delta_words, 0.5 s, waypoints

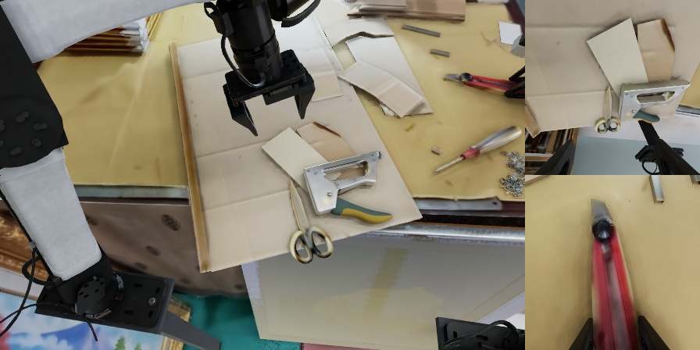R 500 544 537, -49 78 39, 49 -12 86, 40. L -5 400 348, 18 98 -9, 96 -15 25, 74. Camera 562, -6 85 53, 100 7 0

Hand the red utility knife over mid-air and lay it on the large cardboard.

R left 2 down 3 near 2 tipnear 1 close 40 L right 2 up 11 near 2 cw 1 tipright 2 close 1
